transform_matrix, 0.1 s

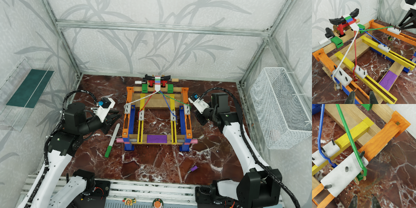R 346 -198 203, 59 39 -71, 70 -69 21, 16. L 246 162 298, 65 -66 -37, -71 -70 -1, 16. Camera -155 -23 967, 57 3 -82, 6 -100 0
right matrix: 0.408 0.696 0.591 0.346 0.614 -0.688 0.386 -0.198 0.676 0.205 -0.708 0.203; gripper: 0.016
left matrix: 0.257 -0.712 0.654 0.246 -0.269 -0.703 -0.659 0.162 0.928 -0.007 -0.371 0.298; gripper: 0.016

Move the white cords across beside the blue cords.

right matrix: 0.388 0.715 0.582 0.319 0.609 -0.673 0.420 -0.207 0.692 0.192 -0.696 0.238
left matrix: 0.259 -0.711 0.653 0.246 -0.269 -0.703 -0.659 0.162 0.928 -0.005 -0.373 0.298
